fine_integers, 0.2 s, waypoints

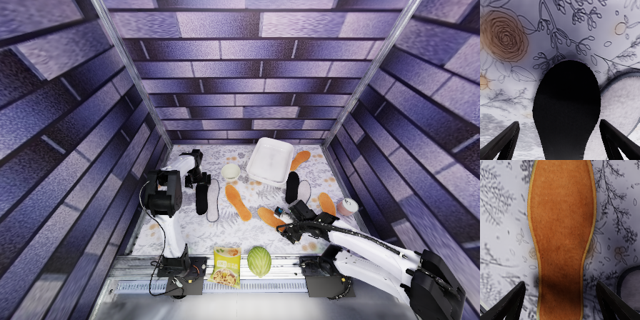R 148 -172 28, 19 25 -95, 79 -61 0, 82. L 380 289 30, -2 0 -100, 13 -99 0, 94. Camera -56 59 798, 64 0 -77, -1 -100 0
14792,-17157,2837,-26622,-13059,-4356,8151,38001,28944,2999,-31331,-2057,266,9440

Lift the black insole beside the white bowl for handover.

14890,-16974,1431,-26572,-13056,-4522,8040,38282,28940,1871,-31339,-2059,-3,9440
